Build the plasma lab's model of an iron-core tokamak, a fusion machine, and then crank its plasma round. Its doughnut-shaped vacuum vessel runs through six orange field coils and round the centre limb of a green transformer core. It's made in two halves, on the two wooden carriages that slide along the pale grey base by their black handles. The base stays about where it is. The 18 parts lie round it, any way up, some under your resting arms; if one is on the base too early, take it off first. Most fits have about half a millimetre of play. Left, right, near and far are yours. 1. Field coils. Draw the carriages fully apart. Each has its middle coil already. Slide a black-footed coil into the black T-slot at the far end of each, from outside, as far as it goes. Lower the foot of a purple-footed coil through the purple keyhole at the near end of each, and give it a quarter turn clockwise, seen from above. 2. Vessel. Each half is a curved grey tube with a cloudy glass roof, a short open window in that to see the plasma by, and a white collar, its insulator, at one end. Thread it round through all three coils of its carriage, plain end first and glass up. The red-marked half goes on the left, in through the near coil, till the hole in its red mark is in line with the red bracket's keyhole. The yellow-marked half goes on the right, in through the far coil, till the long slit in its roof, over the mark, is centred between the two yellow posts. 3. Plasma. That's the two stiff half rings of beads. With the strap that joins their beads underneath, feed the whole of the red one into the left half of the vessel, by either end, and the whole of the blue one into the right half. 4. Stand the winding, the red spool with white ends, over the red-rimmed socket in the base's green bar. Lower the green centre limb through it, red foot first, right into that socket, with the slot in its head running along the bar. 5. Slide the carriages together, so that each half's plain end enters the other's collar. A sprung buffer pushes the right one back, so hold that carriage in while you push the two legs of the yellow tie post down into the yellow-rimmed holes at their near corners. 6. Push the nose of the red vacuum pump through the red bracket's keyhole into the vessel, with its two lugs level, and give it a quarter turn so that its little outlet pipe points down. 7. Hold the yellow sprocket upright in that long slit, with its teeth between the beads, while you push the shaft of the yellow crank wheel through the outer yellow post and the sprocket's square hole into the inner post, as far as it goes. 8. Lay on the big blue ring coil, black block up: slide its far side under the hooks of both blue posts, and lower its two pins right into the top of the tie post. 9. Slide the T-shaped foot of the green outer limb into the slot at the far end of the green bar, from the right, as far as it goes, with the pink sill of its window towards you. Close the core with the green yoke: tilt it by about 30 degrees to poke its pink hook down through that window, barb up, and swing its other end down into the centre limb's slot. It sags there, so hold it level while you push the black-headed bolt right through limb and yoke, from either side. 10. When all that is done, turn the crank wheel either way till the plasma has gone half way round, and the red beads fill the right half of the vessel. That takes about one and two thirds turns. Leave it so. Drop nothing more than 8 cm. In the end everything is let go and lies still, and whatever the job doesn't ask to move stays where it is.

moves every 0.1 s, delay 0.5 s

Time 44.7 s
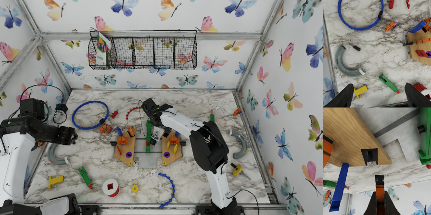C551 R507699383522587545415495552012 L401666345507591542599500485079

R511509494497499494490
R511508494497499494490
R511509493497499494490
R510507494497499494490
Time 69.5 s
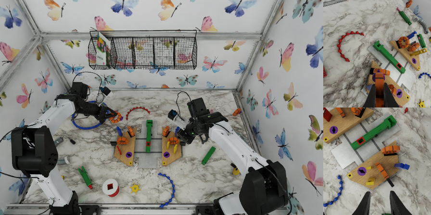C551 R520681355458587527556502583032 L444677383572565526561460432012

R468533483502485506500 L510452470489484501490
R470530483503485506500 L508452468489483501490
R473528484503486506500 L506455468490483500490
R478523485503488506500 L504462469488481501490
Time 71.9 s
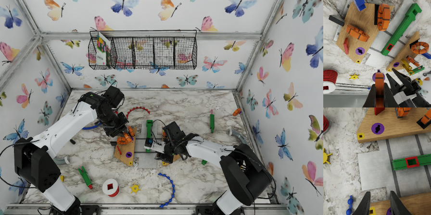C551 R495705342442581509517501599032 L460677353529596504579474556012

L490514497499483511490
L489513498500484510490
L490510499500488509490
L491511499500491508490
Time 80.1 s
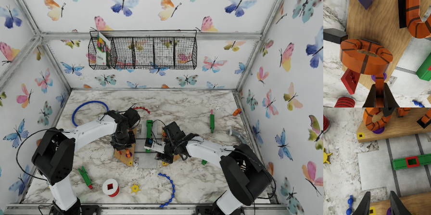C551 R495705342442581509517501599032 L457705349500600501596499529012

L504500500500530500490
L504500500499530500490
L504500499499530501490
L504501499499530501490
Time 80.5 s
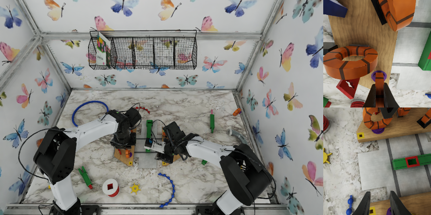C551 R495705342442581509517501599032 L458705349500600501600500503012

L503501499499526500490
L503500499499523500490
L502500500499516500490
L501501500499511500490
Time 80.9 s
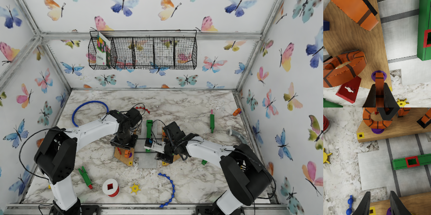C551 R495705342442581509517501599032 L459705350500600501596500473012

L501501500499506500490
L500501500499504500490
L500500500499503500490
L500501500
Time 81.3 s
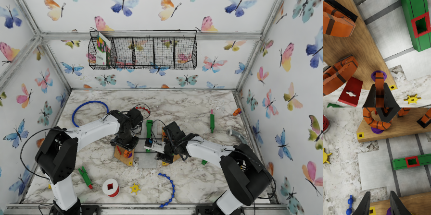C551 R495705342442581509517501599032 L460705349500600501589500455012

L500500500499501500522
L500500500500499500522
L500500500500499500518
L501497501
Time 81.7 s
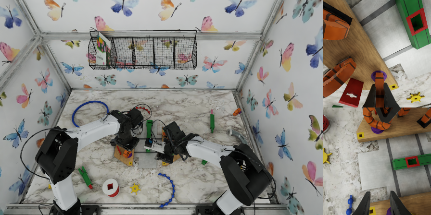C551 R495705342442581509517501599032 L460705349500600501587500450012

L501496501
L501496501
L501496501
L501496501
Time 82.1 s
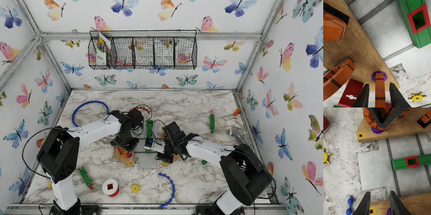C551 R495705342442581509517501599032 L460706349499600500586501449033

L501496501
L501496501
L501496501
L501496501
L501497501
L500498501
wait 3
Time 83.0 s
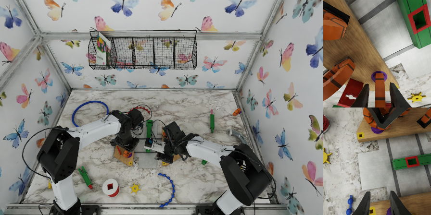C551 R495705342442581509517501599032 L460706349499600500587501450033

L501498500
L500497500
L500491500
L500485500
R501495506500502499500 L497476501500499499500
R502490511501505499500 L494470503
R505476525502511498500 L481465505502497497500
R508462538503516498500 L468464508502495496500
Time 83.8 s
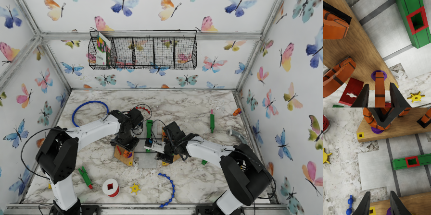C551 R495705342442581509517501599032 L460705349500600501587501450033

R511455542503519498500 L458468508502494495500
R515457537502519498500 L458473506502495495500
R518463529500519497500 L462479504503497495500
R514474518499514497500 L476489500501499496500
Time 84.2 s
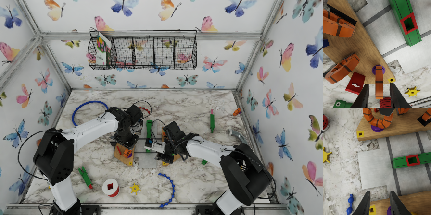C551 R495705342444582509518501598032 L460698350501600503587500451033

R515472518500514498500 L475492497501499497500
R517469519501515498500 L472491496501499496500
R521462524502518498500 L463488498502497496500
R516468520503514499500 L473490498502498496500
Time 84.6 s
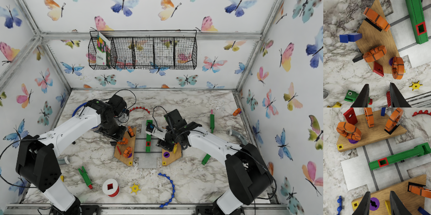C551 R498692355448583523536497593032 L445686355506599511592499460033

R517474518503515499500 L475490496503499497500
R519480518502516499500 L473492492503499497500
R522477523503518499500 L465489492504497496500
R516478521504514500500 L474491494503498497500
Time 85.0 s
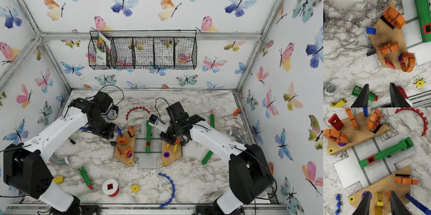C551 R502686360454584528546496589032 L437682355508599514593498464033

R516484522504515500500 L476491492504499497500
R518491523503516500500 L475492489504499497500
R521493527504518500500 L468490486506497497500
R516492524504514500500 L476491490505498498500
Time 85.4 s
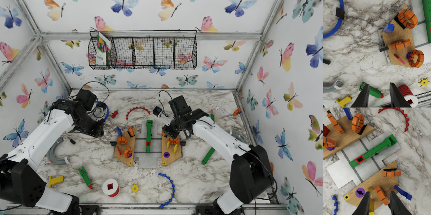C551 R508680366461585535559494581032 L425676354509597522596497471033

R517491527506516501500 L479492489506499499500
R519489531507518501500 L477493487506499499500
R520488533508518501500 L474494486506497499500
R526488537509521501500 L479493487506498500500
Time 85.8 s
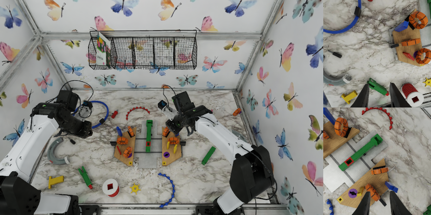C551 R513678370468585541569491572032 L414671351509595529598498478033

R530487539510524501500 L486495490505500500500
R523486533509519502500 L493501494
R526485533510521502500 L498503499500503498500
R529484535511522502500 L502505502499504498500
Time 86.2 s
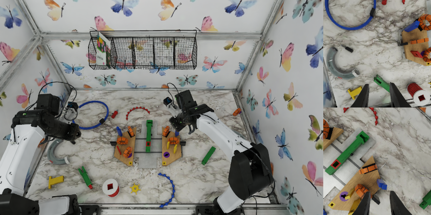C551 R520680375476585546578489561032 L405667347506593537599500485033

R523485530510518502500 L502505503499503498500
R528485532511521501500 L502505503499502498500
R531484532511523501500 L502505503499502498500
R525484528511518501500 L501505503499502498500
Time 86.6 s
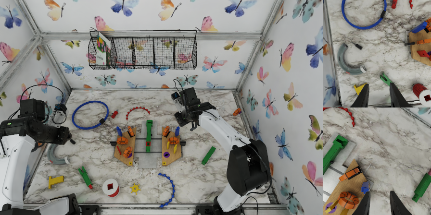C551 R527680382485584552588487546032 L401665344503591542599502487033

R531483529512521501500 L500504503
R534483529513523501500 L500502502
R541484531513526501500
R546484532514528501500
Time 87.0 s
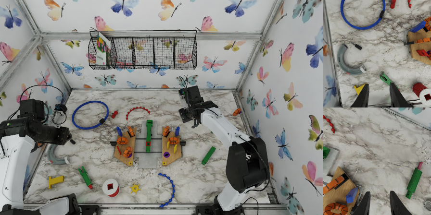C551 R534681387495582557594485531032 L401665344504591542599502486033

R548482530515529501500
R548480528517529501500
R548479525517529501500
R549478524518529500500
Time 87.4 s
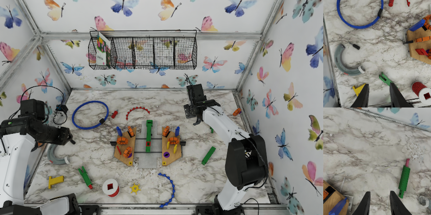C551 R545680394508579561598483509032 L401666344507591540599500484033

R550483523518528500500
R550488522519528500500
R547499521518526499500
R543508519517525499500
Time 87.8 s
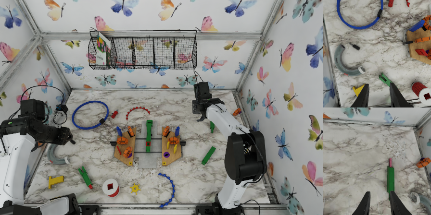C551 R557680399523574563597482486032 L401666344507591541599500484033

R536513516515521499500
R534519511514520499500
R535520509515520499500
R536522508516520498500
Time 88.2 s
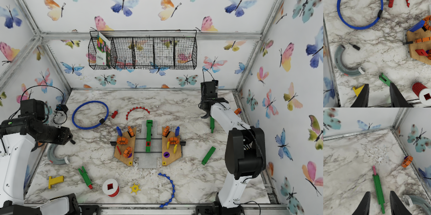C551 R573681404541566562589485457032 L401666344507591541599500484033

R528512507514516498500
R527511504514515498500
R529511503515516498500
R532516501515517498500
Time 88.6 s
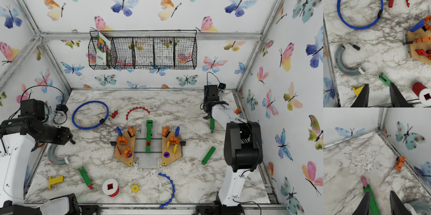C551 R581688406551562559581488443032 L401666344507591541599500484033

R527513500512515498500
R524510500511513498500
R521503502512511497500
R521503502511510497500
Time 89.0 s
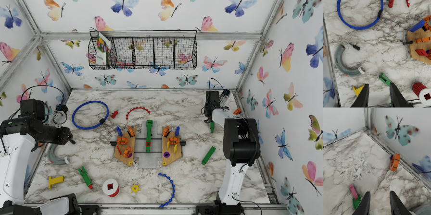C551 R588697407559558556573491432032 L401666344507591541599500484033

R520506500509510497500
R516502500507508498500
R513499502507506498500
R513498503506505498500
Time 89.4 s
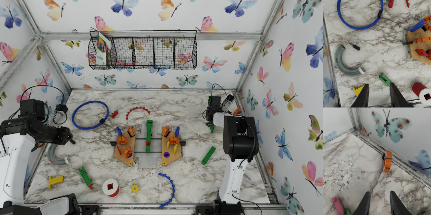C551 R595704406566554553565495424032 L401666344507591541599500484033

R514500504505505498500
R514502504504505498500
R511499504504504498500
R510495507505503498500
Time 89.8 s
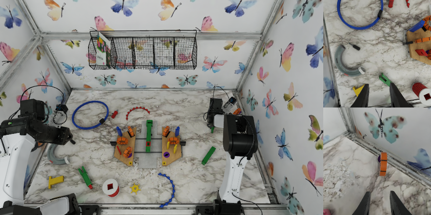C551 R599707406569551551561498421032 L401666344507591541599500484033

R510493509506503498500
R510492508505503498500
R508492508505503498500
R506490507505502498500
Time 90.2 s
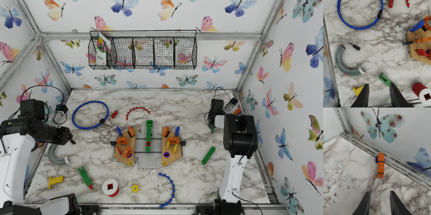C551 R601710406570551550559498419032 L401666344507591541599500484033

R505490507505502498500
R505491507505502498500
R505491507505502498500
R505492506504502498500
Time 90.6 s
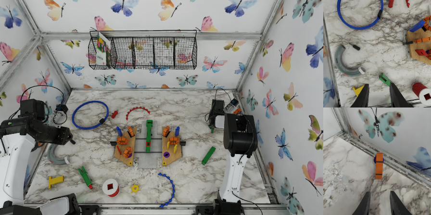C551 R603711406570551550558498419032 L401666344507591541599500484033

R504494503503502499500
R503496501
R502499499
hold
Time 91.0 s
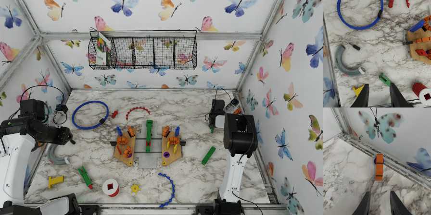C551 R603710407571550551558500419032 L401666344507591541599500484033

hold
hold
hold
R503502502
